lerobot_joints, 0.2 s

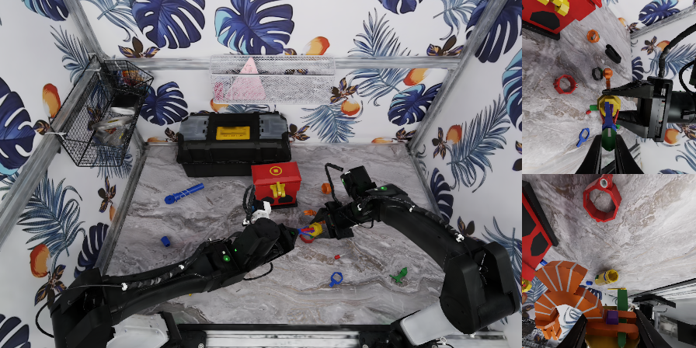R joints 20 88 64 -47 -34 96, 276 -100 151, 5 62 -78, -93 -26 -26, 41. L joints -58 74 46 -2 -9 -71, 233 -23 207, 59 -64 -49, 0 -61 80, 14. Camera -122 54 900, 63 1 -78, 1 -100 0
{"right_j1.pos": 20.2, "right_j2.pos": 88.1, "right_j3.pos": 64.5, "right_j4.pos": -47.3, "right_j5.pos": -34.4, "right_j6.pos": 95.8, "right_grip.pos": 44, "left_j1.pos": -58.5, "left_j2.pos": 73.7, "left_j3.pos": 45.9, "left_j4.pos": -1.7, "left_j5.pos": -9.2, "left_j6.pos": -71.1, "left_grip.pos": 15}

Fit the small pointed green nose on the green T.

{"right_j1.pos": 20.2, "right_j2.pos": 88.1, "right_j3.pos": 64.5, "right_j4.pos": -47.3, "right_j5.pos": -34.4, "right_j6.pos": 95.8, "right_grip.pos": 0, "left_j1.pos": -58.5, "left_j2.pos": 74.0, "left_j3.pos": 45.7, "left_j4.pos": -1.2, "left_j5.pos": -9.2, "left_j6.pos": -70.9, "left_grip.pos": 0}
